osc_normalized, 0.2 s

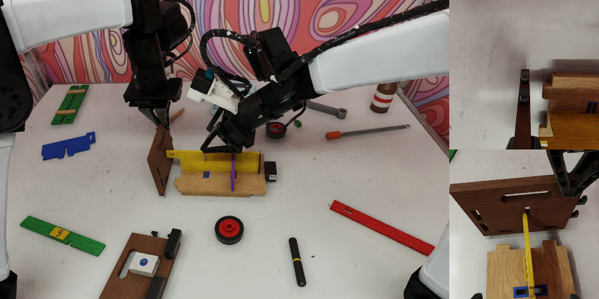R 311 6 124, 11 76 -63, 99 -15 -1, 56. L 369 109 119, 3 -3 -100, -5 -100 3, 10. Camera -127 -34 495, 74 2 -68, 0 -100 -3

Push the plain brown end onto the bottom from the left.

[-0.004, 0.002, -0.004, 0.001, 0.009, -0.001, -0.16, 0.000, 0.000, 0.000, 0.004, 0.004, -0.009, 1.00]
